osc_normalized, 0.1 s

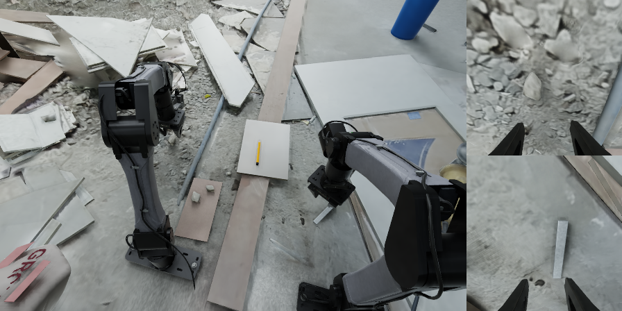R 255 -162 57, 3 -6 -100, -52 -86 4, 40. L 377 359 52, 1 1 -100, 5 -100 -1, 49. Camera -128 -5 709, 57 16 -80, 27 -96 -1

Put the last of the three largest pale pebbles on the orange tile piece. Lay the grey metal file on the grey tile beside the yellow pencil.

[-0.018, -0.026, -0.033, -0.007, 0.005, -0.006, 0.13, 0.029, 0.023, -0.016, -0.001, 0.004, 0.003, -0.09]
